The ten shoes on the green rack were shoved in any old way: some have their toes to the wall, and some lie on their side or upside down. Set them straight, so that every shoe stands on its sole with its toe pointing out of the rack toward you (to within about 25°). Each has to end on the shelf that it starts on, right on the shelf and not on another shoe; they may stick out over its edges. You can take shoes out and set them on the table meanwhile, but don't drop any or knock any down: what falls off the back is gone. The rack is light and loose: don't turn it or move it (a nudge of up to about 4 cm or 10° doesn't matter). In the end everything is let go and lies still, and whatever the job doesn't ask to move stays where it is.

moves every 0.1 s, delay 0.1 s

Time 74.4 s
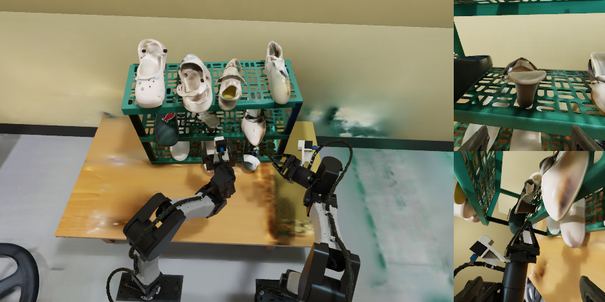C557 R541685366422510561531592525093 L495690387480496598598500520080

R502496502497498504500
R501497503499498502500
R501497503
R501497504
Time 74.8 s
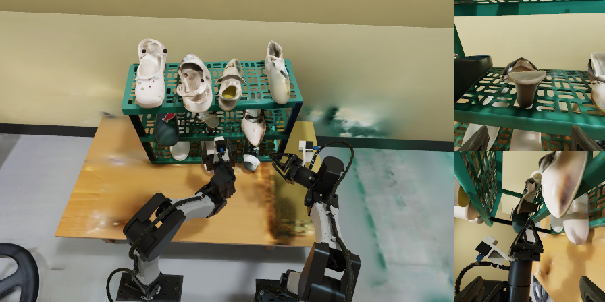C557 R541685365421509560527594522093 L495690387480496598598500520080

R501497504
R501497504
R501497504
R501497504
R501497504
R501497503
R501497502
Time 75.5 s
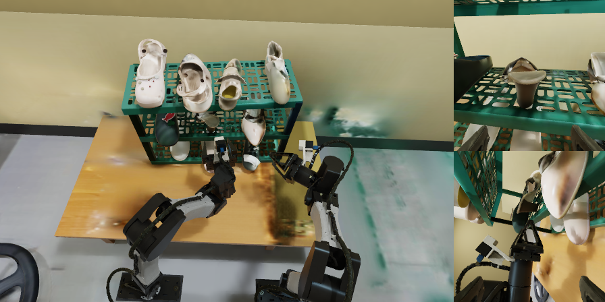C557 R541685365420509560527594522093 L495690387480496598598500520080

R501498501
hold
hold
L500502508499502501500
L499505516497504502500
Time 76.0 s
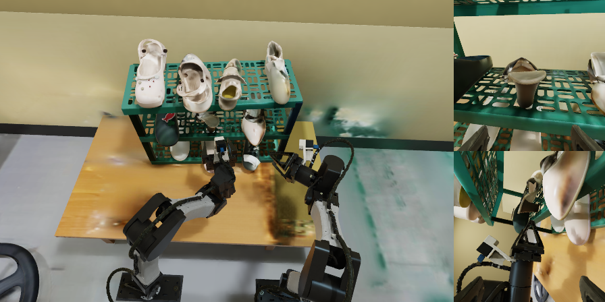C557 R541684366420509559527594523093 L495690387480496598598500520080

L495506528496503503500
L490506537496501502500
L490505536497501501500
L493505531
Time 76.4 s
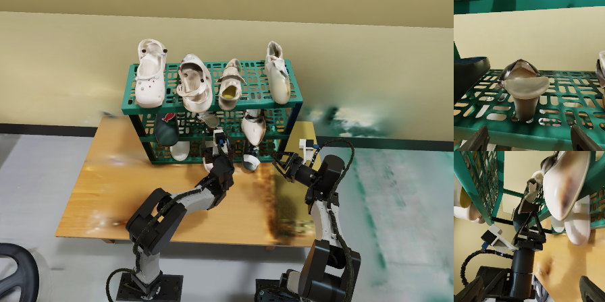C557 R542684366420508559527594523093 L493690396479498598598503521080

L495504523
L496502519500502499500
L496501513
L497501510
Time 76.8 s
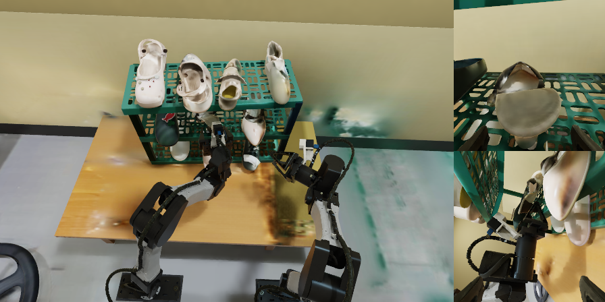C557 R542684366420508559527594523093 L491691403479499598598505521080

L498500506500502499460
L498501505500501499460
L498501503500501499460
L498501503500501499460
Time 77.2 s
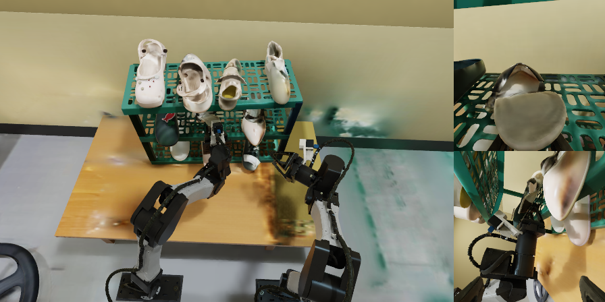C557 R542684366420508559527594523093 L491691404479499598598505521038

L499501503500501499466
L499501503500501499466
L499501503500501499466
L500486502504503497490
L501471501507504495490
L502459500510505493490
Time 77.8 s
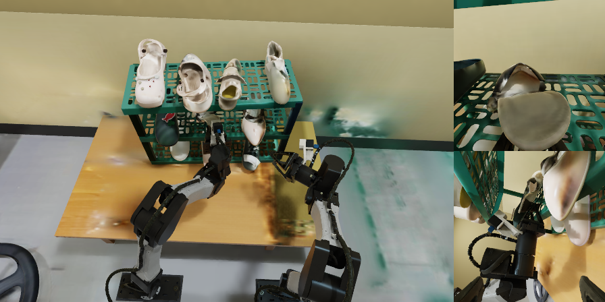C557 R542684366420508559527594523093 L491691405480499598598505520035

L507455486509510493490
L511451472509514493490
L511449465510514493490
L511448459511516492490
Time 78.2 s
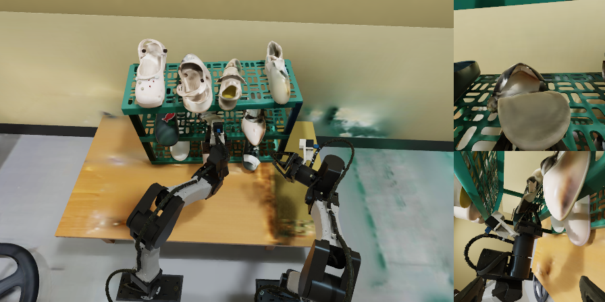C557 R542684366420508559527594523093 L492689402487500599599506513035

L514452455511518491490
L514458451509519492490
L511461462509515492490
L508461462509516492490
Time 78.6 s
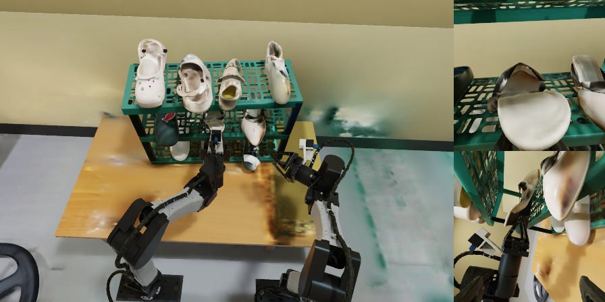C557 R542684366420508559527594523093 L495683390502500600600504498035

L506463458509519491490
L504467456508519492490
L501464453509521491490
L501464452510523491490
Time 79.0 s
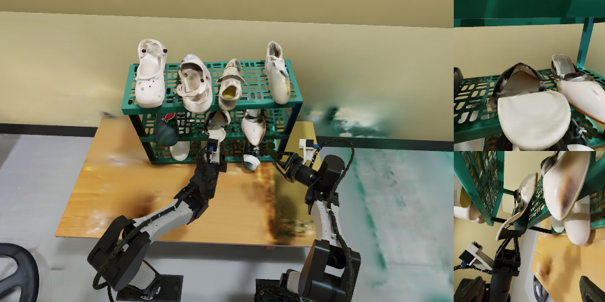C557 R542684366420508559527594523093 L496681379517500599599502483035

L501468459509520492490
L498469459509521492490
L494471458509522492490
L493474465509518492490
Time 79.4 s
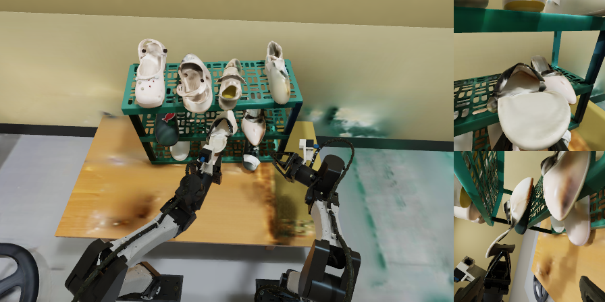C557 R542684366420508559527594523093 L495678367536499593593500464035

L495472462509521492490
L498472458510525492490
L494475450509528493490
L494473445510530493490
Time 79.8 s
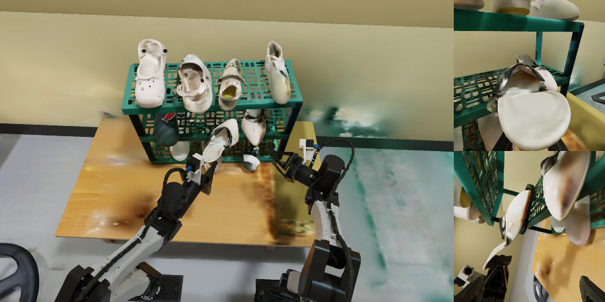C557 R542684366420508559527594523093 L491678358552498585585497448035

R497500495494501504500 L498474447510532494490
R493500489488501508500 L500477448510533496490
R485499477482500511500 L503482453509532498490
R477498466479498513500 L505485456509531499490
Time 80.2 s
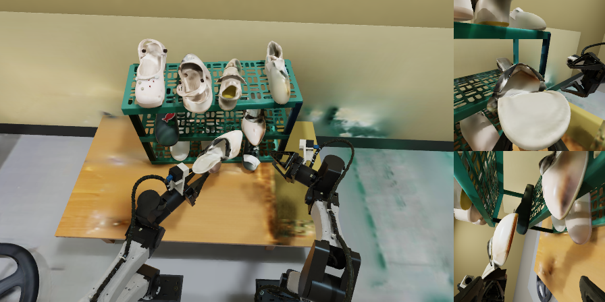C557 R541684365420508560524595519093 L486675347570494571571495429035

R478499467481498512500 L507485462509526499490
R479499465482494512500 L507486468508524500490
R483500465483492511500 L505485473508522500490
R484500464485490511500 L503486478508519501490
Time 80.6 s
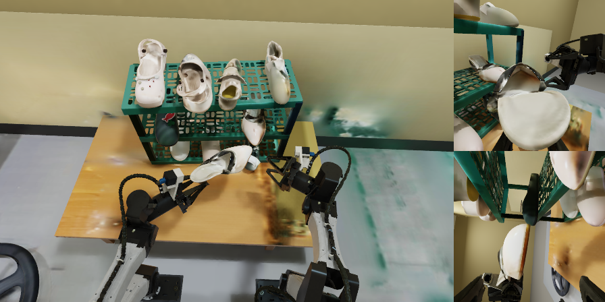C557 R536680356418507556514599508093 L486676340585495553552493415035

R487501469488491509500 L503484482509515500490
R496502475489493508500 L502480484511513500490
R504503481491495507500 L501478486511512500490
R508503483493496506500 L499478489511510500490
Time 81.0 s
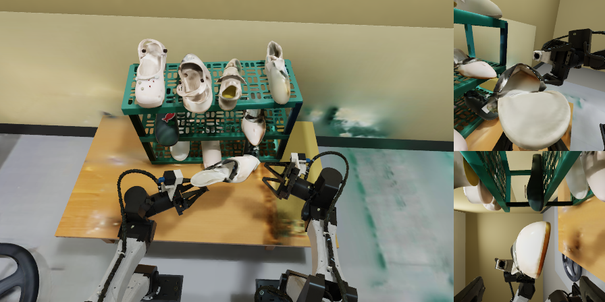C557 R533679349413504549506600501093 L487679337591497541540489409035

R508503485494497505500 L499477490511509501490
R505502486495497504500 L499478490511508501490
R503502487496497503500 L499480491511507501490
R503503488496497503500 L498483493509506500490
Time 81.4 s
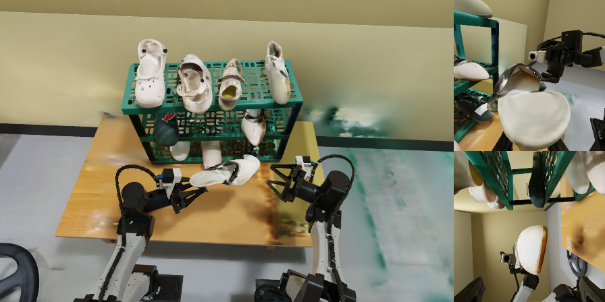C557 R537678347412502548502600499093 L486677336594497533533490406035

R504503490496498503500 L497486495508505500490
R505503492497499503500 L496485497508505501490
R502503493497499503500 L497484496509503501490
R499504494497499502500 L498482495510502501490
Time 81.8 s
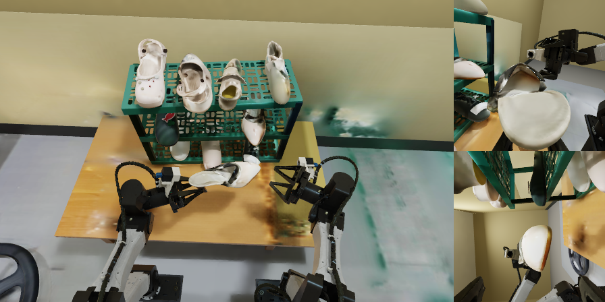C557 R539678345412501548500600498093 L485678337596498529528488405035

R497505494496498502500 L499485494509502500490
R498505495496499502500 L499485495509501500490
R498505495496499502500 L499485496509500500490
R498505496496500501500 L499486496509500500490
